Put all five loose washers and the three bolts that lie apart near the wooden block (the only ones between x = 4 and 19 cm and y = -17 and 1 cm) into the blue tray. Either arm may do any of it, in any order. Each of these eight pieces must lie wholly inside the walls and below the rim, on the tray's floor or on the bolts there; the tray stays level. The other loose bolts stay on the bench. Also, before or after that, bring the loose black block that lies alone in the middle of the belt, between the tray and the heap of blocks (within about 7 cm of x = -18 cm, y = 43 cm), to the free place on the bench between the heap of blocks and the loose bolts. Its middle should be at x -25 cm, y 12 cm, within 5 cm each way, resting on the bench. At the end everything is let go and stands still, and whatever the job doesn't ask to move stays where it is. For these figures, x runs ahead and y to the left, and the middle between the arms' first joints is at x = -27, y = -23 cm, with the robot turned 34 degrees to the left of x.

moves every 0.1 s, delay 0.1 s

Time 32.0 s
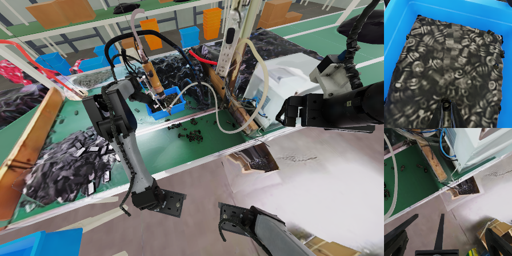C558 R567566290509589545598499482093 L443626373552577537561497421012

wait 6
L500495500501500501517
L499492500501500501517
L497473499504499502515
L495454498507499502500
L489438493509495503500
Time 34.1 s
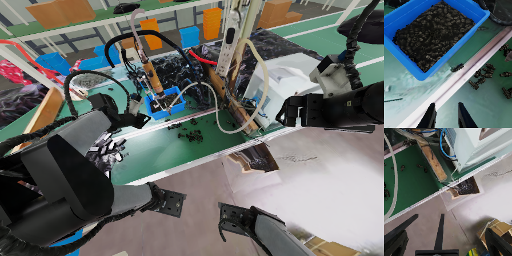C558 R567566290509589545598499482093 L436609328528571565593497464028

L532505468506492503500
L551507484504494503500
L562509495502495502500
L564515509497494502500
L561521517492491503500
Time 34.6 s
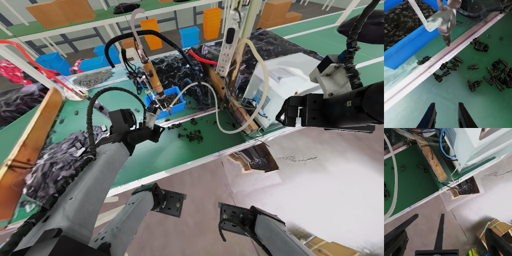C558 R567566290509589545598499482093 L462613317531570564591497459028

L557521525491489505500
L555517531492487506500
L555505541497487506500
L558500545500488505500
L556504543500489505500
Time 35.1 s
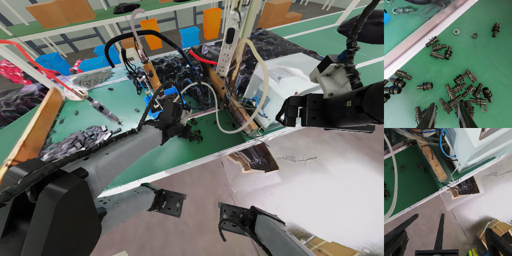C558 R567566290509589545598499482093 L492623324528583548590495457028

L553508539499490505500
L541512532499491504500
L531515526499492504500
L518514519500493504500
L511512516501494504500
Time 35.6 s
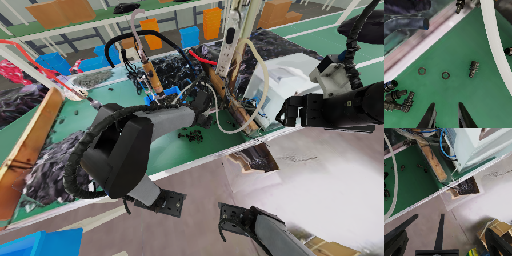C558 R567566290509589545598499482093 L512629335524587544591496459028

L503506512502494503500
L499502510503495503500
L497499508504495503500
L497499508504496503500
L497499507504496502500
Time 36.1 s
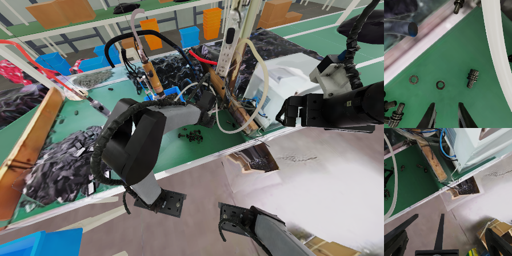C558 R567566290509589545598499482093 L514631336523587543592496460028

L497499507503496502500
L498499506503496502500
L499499506503497501500
L500499504
L500498503
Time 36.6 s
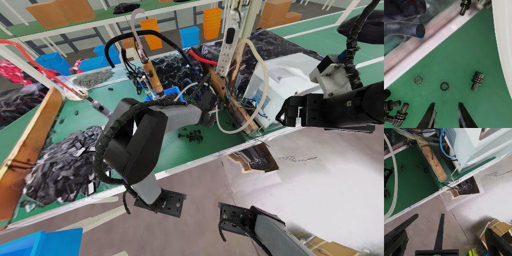C558 R567566290509589545598499482093 L513631337519587546593499463028

L500499502
hold
hold
hold
hold
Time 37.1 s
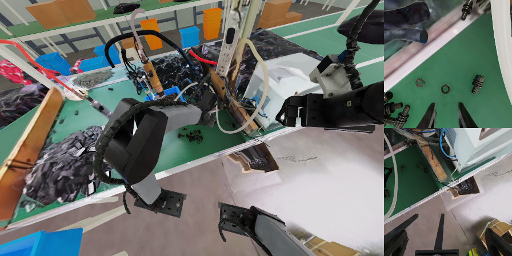C558 R567566290509589545598499482093 L513631338519586547593500464028

hold
L504498510502501498500
L508496522505501496500
L508505522505501496500
L506513517504501497500
L499520505499501500500
L494524495495501503500
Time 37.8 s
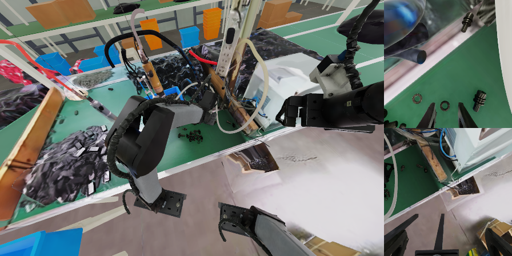C558 R567566290509589545598499482093 L515633343521584551593499464028

L493519493495502503500
L494513494496502502500
L494509494497502502500
L494508494497501502500
L495508494497501502500
L495508494497501502500
L495508495497501501500
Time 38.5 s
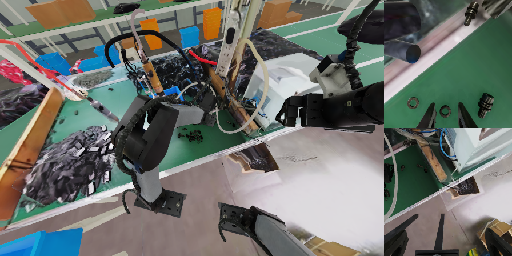C558 R567566290509589545598499482093 L515636343520585549593499464028

L495507495497501501500
L497505497
L498503497
L498503497
L498503497
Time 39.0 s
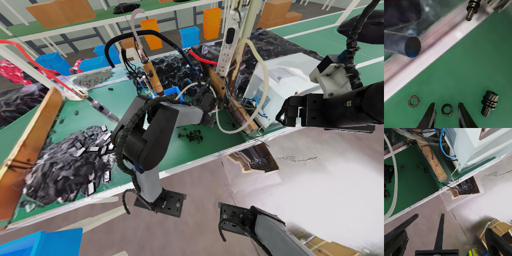C558 R567566290509589545598499482093 L514637342520585548593499463028

L498503497
L498503497
L498503497
L498503497
L498503497
L498503497
L498503497
L498503497499500501471
L498503497499500501471
L500503496498500501488
L501503496499501501489
L501503496499500501489
L502495497500500500490
L502487499502500498490
L503465503507500495490
L505442506512500492490
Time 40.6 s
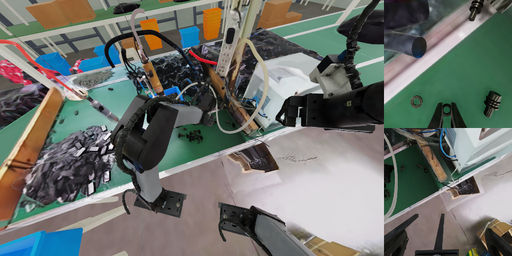C558 R567566290509589545598499482093 L513637342519586547593499463012

L497429500513500492490
L492420497515499491490
L469433485514499493490
L448450476513498495490
L427471472511497498490
